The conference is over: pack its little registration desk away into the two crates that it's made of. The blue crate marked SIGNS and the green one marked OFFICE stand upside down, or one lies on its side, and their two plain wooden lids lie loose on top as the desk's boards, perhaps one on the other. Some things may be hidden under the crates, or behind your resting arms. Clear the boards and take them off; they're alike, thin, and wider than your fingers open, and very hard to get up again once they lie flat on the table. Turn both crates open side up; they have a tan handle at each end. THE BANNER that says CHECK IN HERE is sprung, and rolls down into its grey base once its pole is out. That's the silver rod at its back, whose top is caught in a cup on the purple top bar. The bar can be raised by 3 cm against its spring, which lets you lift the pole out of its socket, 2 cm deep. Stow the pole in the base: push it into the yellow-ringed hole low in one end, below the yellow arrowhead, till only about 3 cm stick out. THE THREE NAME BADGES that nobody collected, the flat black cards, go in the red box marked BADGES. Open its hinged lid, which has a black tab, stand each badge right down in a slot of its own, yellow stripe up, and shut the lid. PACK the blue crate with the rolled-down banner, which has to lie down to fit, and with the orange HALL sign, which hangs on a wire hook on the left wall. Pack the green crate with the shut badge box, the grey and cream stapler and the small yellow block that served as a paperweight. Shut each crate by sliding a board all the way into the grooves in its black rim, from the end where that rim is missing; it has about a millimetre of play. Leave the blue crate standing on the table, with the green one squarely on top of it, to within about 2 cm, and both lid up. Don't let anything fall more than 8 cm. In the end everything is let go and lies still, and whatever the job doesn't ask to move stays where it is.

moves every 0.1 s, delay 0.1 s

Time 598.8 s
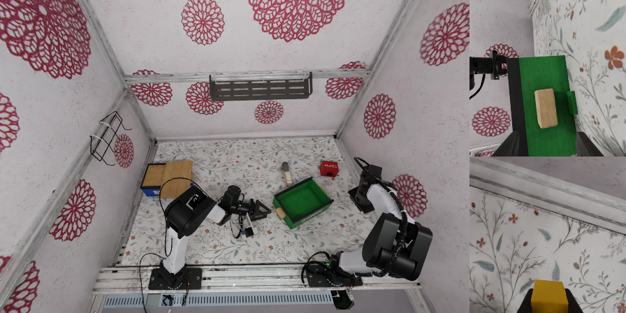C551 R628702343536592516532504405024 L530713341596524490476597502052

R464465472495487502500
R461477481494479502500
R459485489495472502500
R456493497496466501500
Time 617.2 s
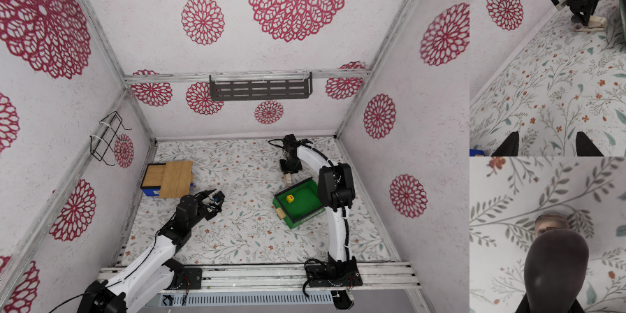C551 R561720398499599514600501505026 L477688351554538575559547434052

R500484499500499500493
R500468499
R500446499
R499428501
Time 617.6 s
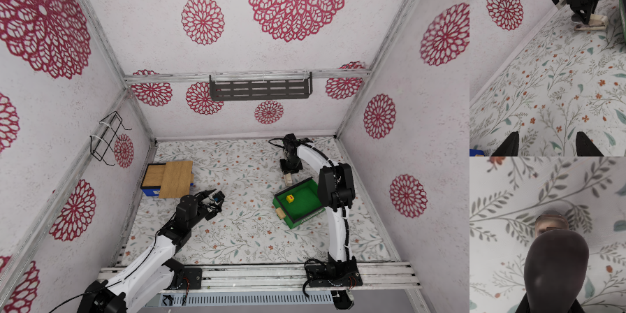C551 R561715398499599513600500505026 L477688351554538575559547434052

R500428492501494500490
R502439478498489499490
R504466457495477498490
R504482446495468498490
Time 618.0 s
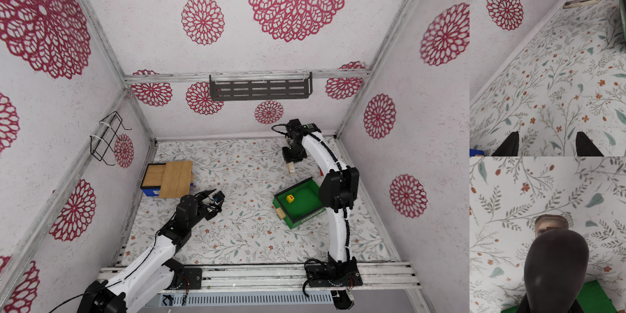C551 R562694396498598517599500512026 L477688351554538575559547434052

R502492441496460498490
R498493447500455500490
R495496453502452502490
R494498454502451503490
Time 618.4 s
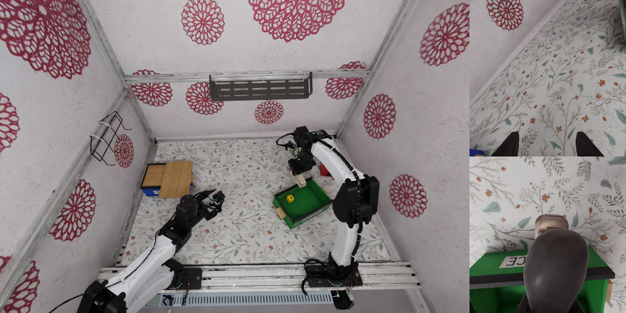C551 R565692375496599510588499547026 L477688351554538575559547434052

R493498454502450503490
R493498453502450503490
R493499458502455503490
R493499464501460503490
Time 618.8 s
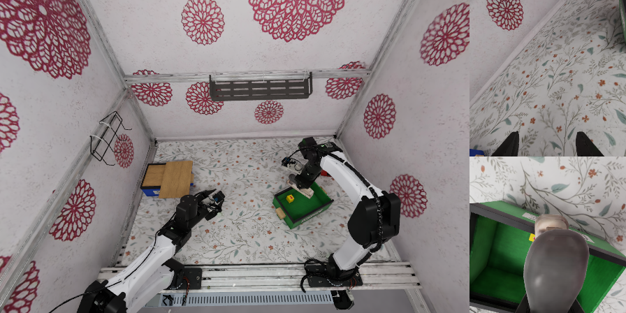C551 R565691359492599508560499580026 L477688351554538575559547434052

R493500475500469503490
R493501482499476503490
R493502488498484503490
R494502492498489502490
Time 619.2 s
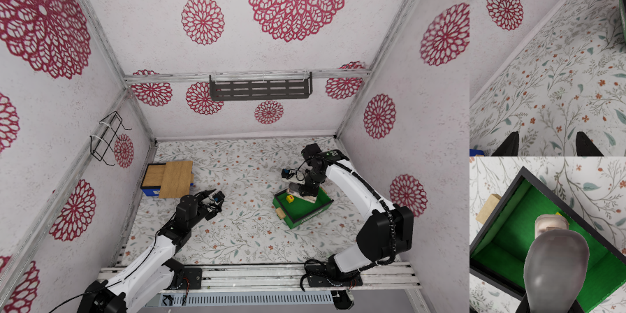C551 R565691353490599508539497592026 L477688351554538575559547434052

R494502494498493503490
R494502495497495503490
R495502496497496503490
R494501496498496503490
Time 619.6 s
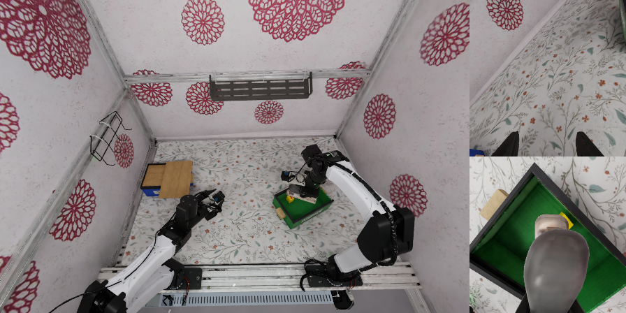C551 R565691352490599507536497593026 L477688351554538575559547434052

R494501497498497503490
R494501496497497503490
R494501497497497503490
R495501497497497503490
R494501497498497503490
R494501497497497503490
R494501497497497503490
R494501497497497503490
R494501497497497503490
R494501497497497503490
R495501497498498502490
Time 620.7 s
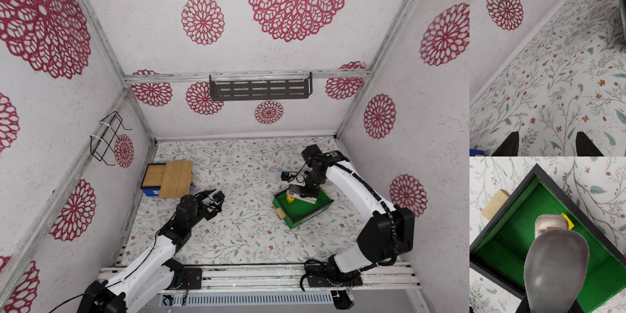C551 R564691352489599506535498594026 L477688351554538575559547434052

R496501498
R498501500
hold
hold
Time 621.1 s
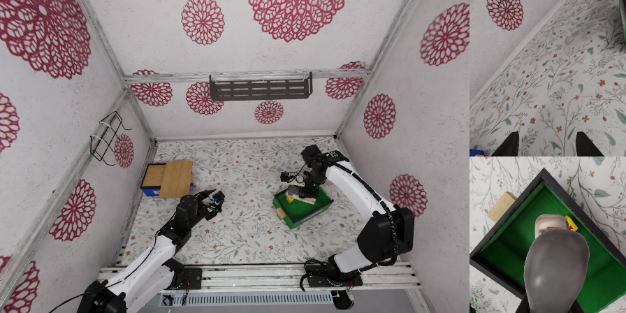C551 R563691351488599506534499594026 L477688351554538575559547434052

hold
R499513500
R499525499499500501490
R499536499
R498539501
R494536504502507501490
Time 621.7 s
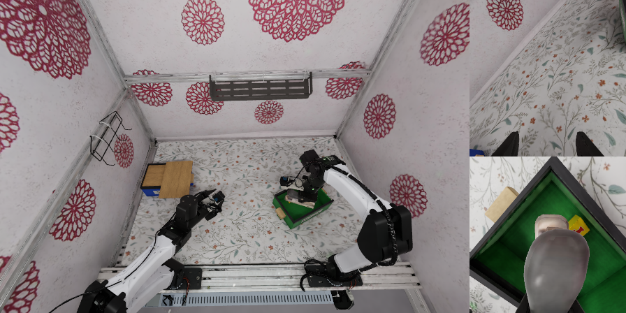C551 R564700349488599502534502594026 L477688351554538575559547434052

R491534506503512501490
R491524506503512501490
R492521507503515501490
R493520506503516500490
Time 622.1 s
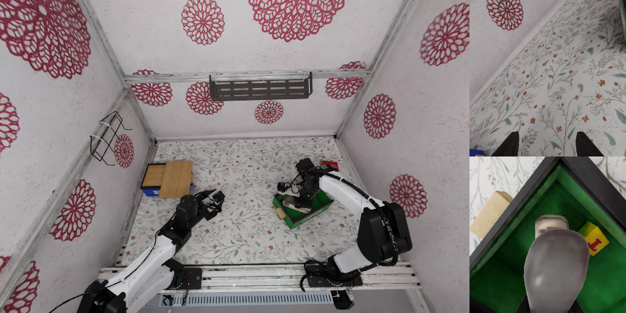C551 R561709348487599504542502591026 L477688351554538575559547434052

R494522504502516500490
R496520503501515499490
R499516505502513499490
R500515506502510498490
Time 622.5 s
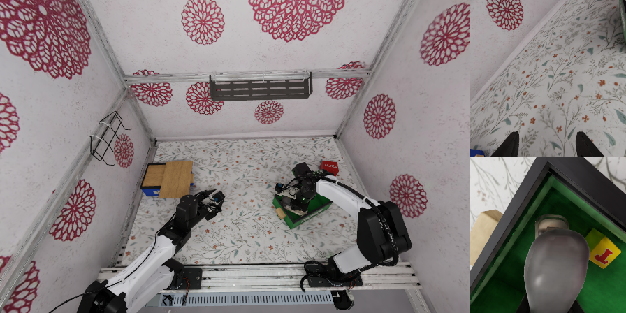C551 R559713348486599506551502586026 L477688351554538575559547434052

R501515504502508498490
R501515504501507498490
R502515503501507498490
R502513504501506498490
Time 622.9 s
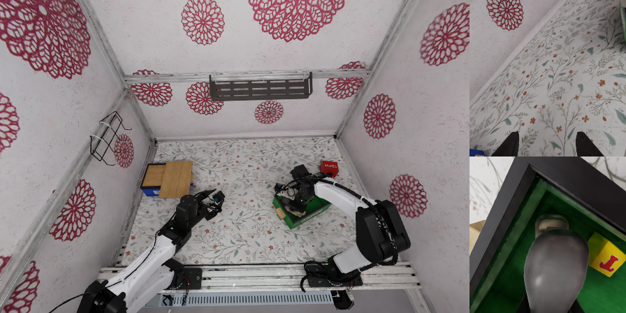C551 R558716348486599507555502584026 L477688351554538575559547434052

R503510503501505498490
R503507503501504498490
R503506502501503498490
R503506502501503497490
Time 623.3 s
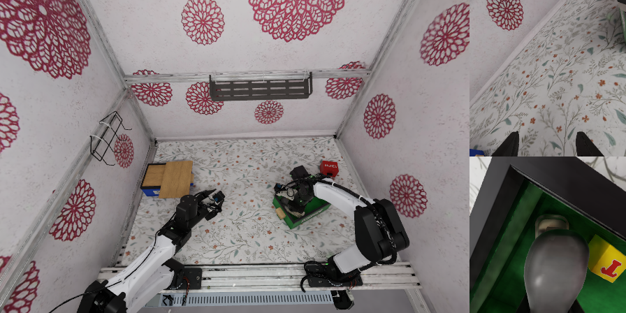C551 R558717348486599508556501583026 L477688351554538575559547434052

R504506501500503497490
R504506501500503497490
R504506501500503498490
R504506502500503498490
R504506502500503498490
R504506501500503497490
R504506501500503498490
R504506502500503498490
R504506502500503498490
R504506502500503498490
R504506502500503498490
R504506502500503498490
R504505501500502498490
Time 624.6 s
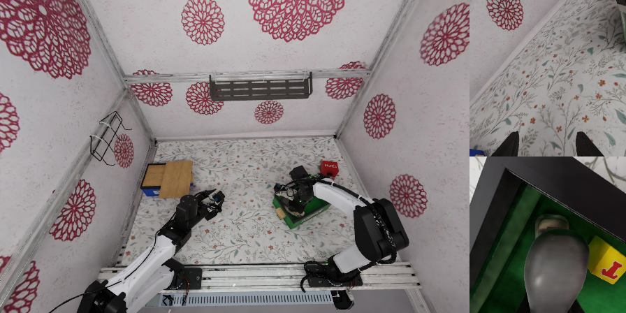C551 R558718349487599508557501582026 L477688351554538575559547434052

R503503500
R502501500
R502501501
hold
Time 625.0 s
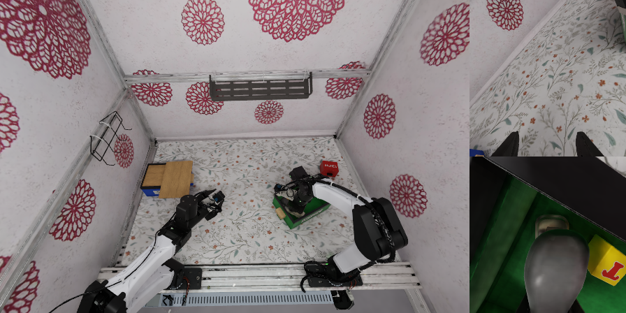C551 R558718349488599508558501582026 L477688351554538575559547434052

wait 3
R501500500500501499514
R501500499500500499514
R501500500500500499510
hold
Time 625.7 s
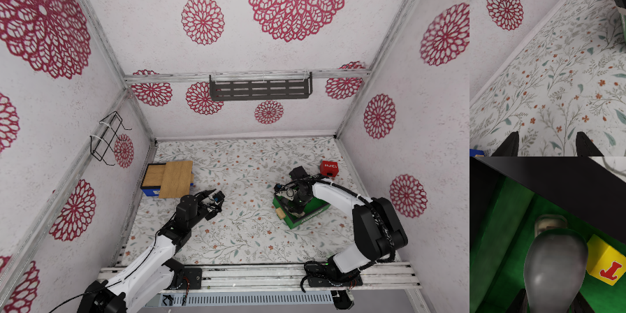C551 R559718349488599508558500582038 L477688351554538575559547434052

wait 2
R500487499
R500474499
R500462499
R499454499
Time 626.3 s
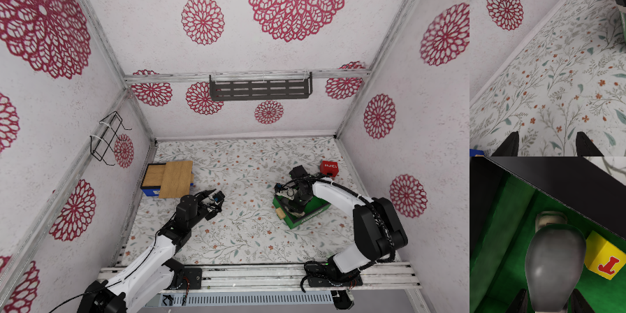C551 R559714349489599507558500582038 L477688351554538575559547434052

R501449496
R502447493
R518459505499508500507
R533471517499517500507
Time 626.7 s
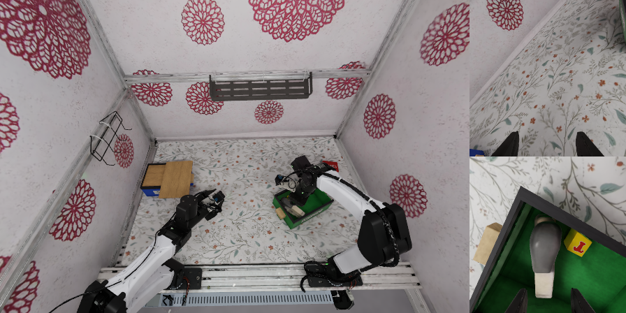C551 R560699353488599511561498579043 L477688351554538575559547434052

R548485529499525501512
R551494536499528501508
R550498540500528501512
R549497543501529501508
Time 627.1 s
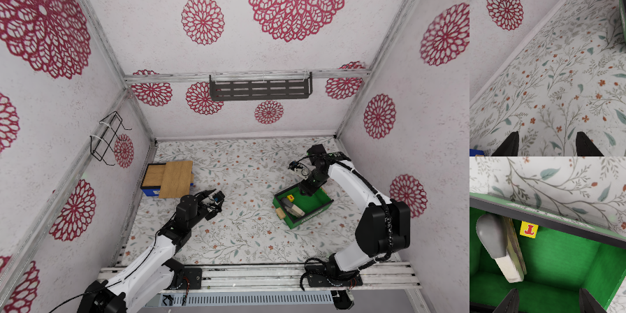C551 R575697363491599512579500561056 L477688351554538575559547434052

R549495545502529501512
R550494547503530501509
R550495546503530501513
R550495544502531501508
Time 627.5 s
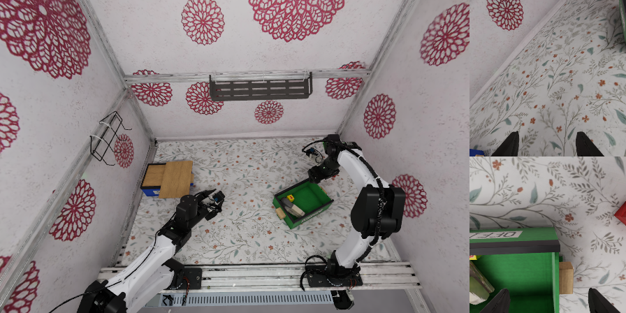C551 R592697378495598517594499533072 L477688351554538575559547434052

R550495544502531501512
R551496543502532501508
R550498540501532501512
R549500538500531501508
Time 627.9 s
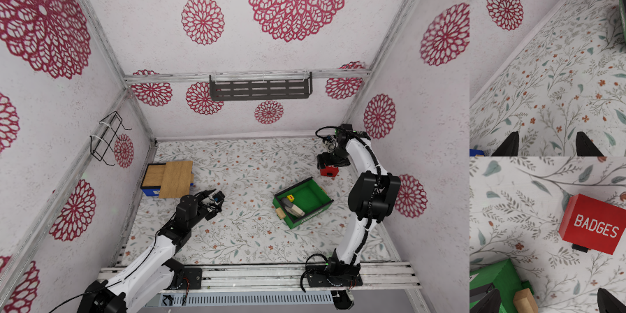C551 R610697397501597522600500498089 L477688351554538575559547434052

R535519525499524501506
R522538513498516501500
R508535499497509501500
R504521502500505500500
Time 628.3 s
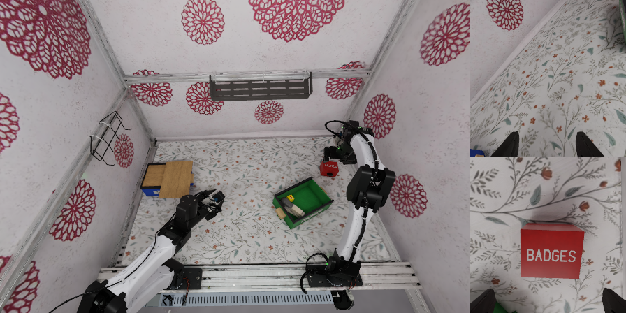C551 R617705399503598518598501482092 L477688351554538575559547434052

R504505507502503499500
R504499507503502499500
R503499505
R502499504
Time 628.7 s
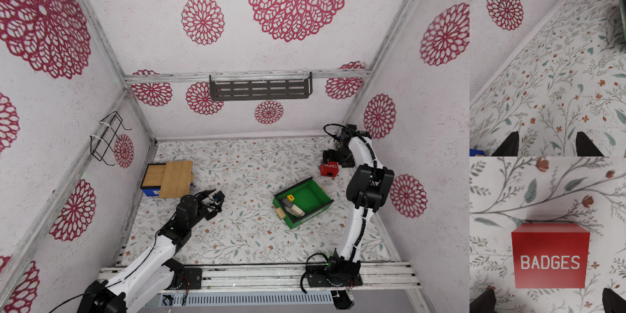C551 R618707400503598519598501480092 L477688351554538575559547434052

R502499503
R502499503
R502499502
R502499502
R502499502
R502499502
R502499502
R502499502
R502499502
R501499502
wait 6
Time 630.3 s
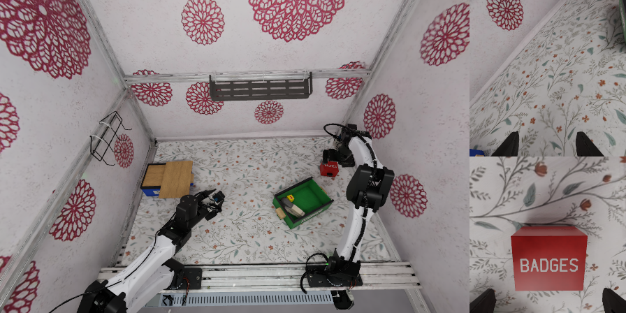C551 R618706401504598520598501479092 L477688351554538575559547434052

hold
hold
hold
hold
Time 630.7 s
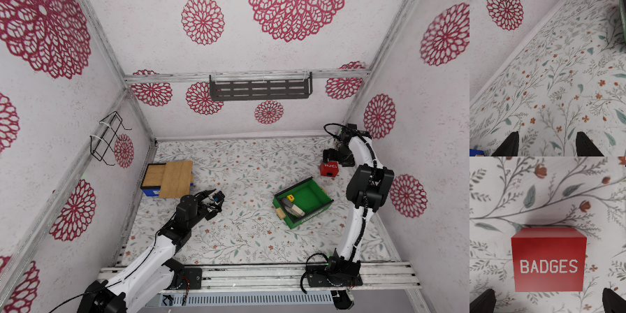C551 R618706401504598520598501479092 L477688351554538575559547434052

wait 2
R501511502
R502534508
R502557511
R501563508
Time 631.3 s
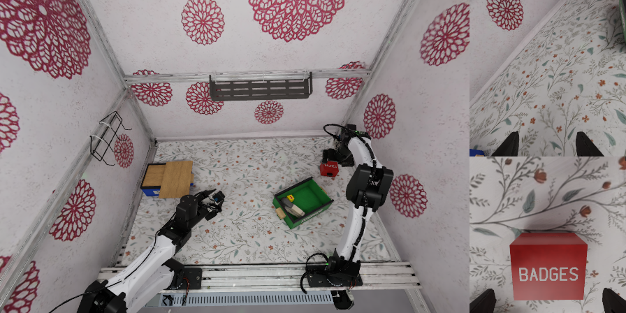C551 R619716403504598520598501479092 L477688351554538575559547434052

R501544505
R501517506
R501499507504500499500
R500497504503500499500
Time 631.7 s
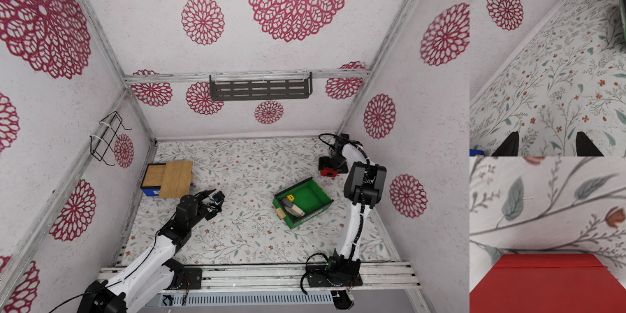C551 R619724404503598519598501479092 L477688351554538575559547434052

R499497500
R498498499
R498498498
R498498497
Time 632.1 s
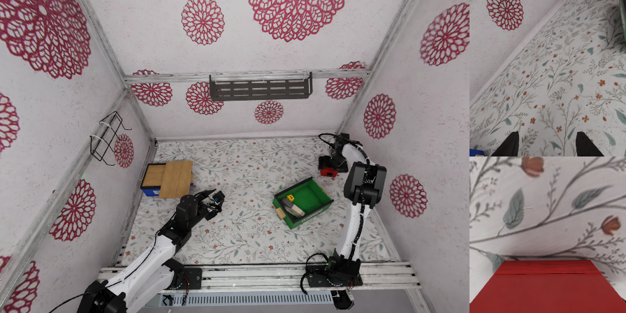C551 R619724405504598520598500479092 L477688351554538575559547434052

R498498497
R498498497
R498498497
R498498497
R498498497
R498498497
R498497498
R499494500
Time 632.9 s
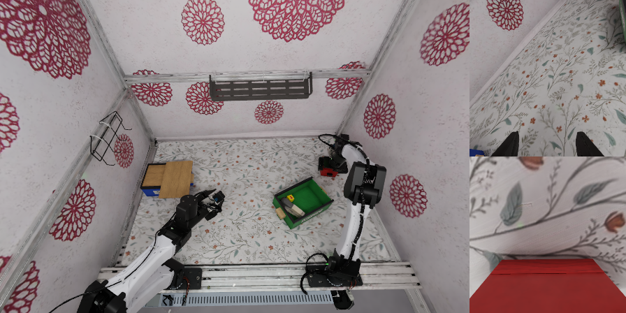C551 R619725404504598519598501479092 L477688351554538575559547434052

R499493501
R499493501
R499493502
R499493501
R499493501
R499493501
R499493501
R499493501
R499493501
R499493501
R499493502
R499495501
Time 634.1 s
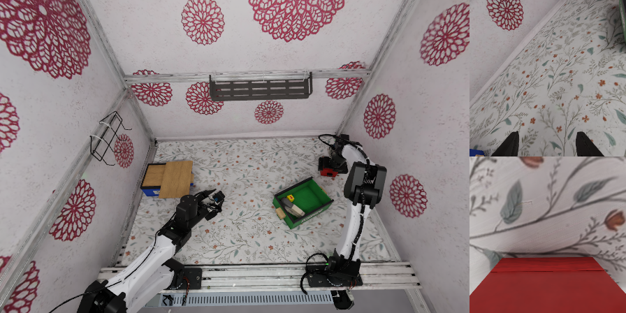C551 R619724404504598520598500479092 L477688351554538575559547434052

R499498501
R499498501
R499498501
R499498501
R499498501
R499498501
R499498501
R499498501
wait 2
R500498500500500500493
R501498500500500500493
R501498501500500500486
